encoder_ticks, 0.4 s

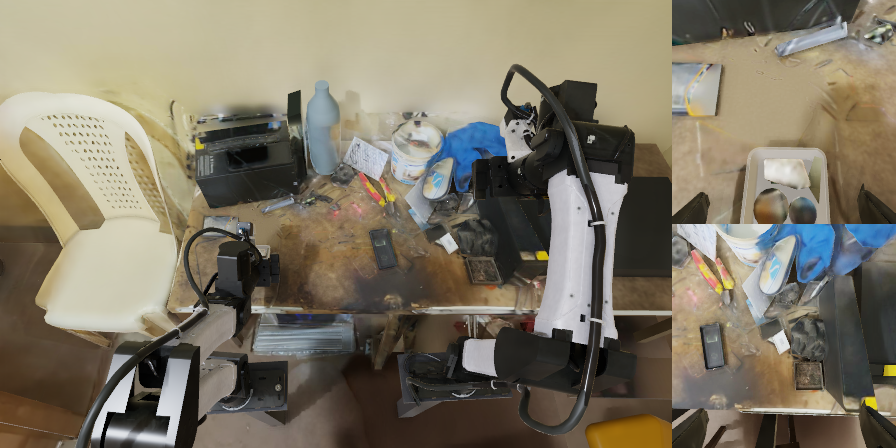R joints -14 77 99 -85 -5 -11, 269 -282 309, 47 -2 -88, -3 -100 1, 92. L joints -7 65 11 15 -2 -2, 288 202 41, 78 -6 -63, -6 -100 1, 88. Camera -127 27 845, 53 -2 -85, -5 -100 0
1886,2920,3174,1080,1991,1920,92,1964,2789,2172,2218,2024,2020,88

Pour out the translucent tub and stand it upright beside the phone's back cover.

1886,2920,3174,1080,1991,1920,92,1971,2845,2144,2299,2036,2029,87
